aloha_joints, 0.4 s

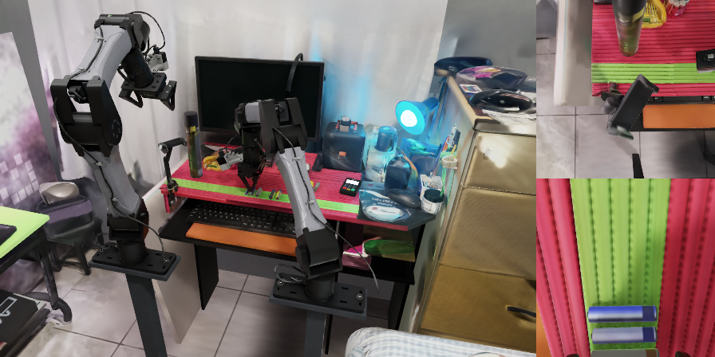R joints 34 139 121 -70 1 -56, 399 39 40, 3 1 -100, 100 -1 3, 54. L joints 11 75 98 -83 6 10, 274 271 327, 50 0 -86, 0 -100 -1, 91. Camera -626 -267 669, 84 21 -50, 24 -97 0
[0.198, 1.307, 1.714, -1.446, 0.105, 0.179, 0.99, 0.591, 2.429, 2.118, -1.219, 0.020, -0.976, 0.58]

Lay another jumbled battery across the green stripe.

[0.198, 1.307, 1.714, -1.446, 0.105, 0.179, 1.00, 0.494, 2.297, 2.020, -1.194, 0.019, -1.046, 0.77]
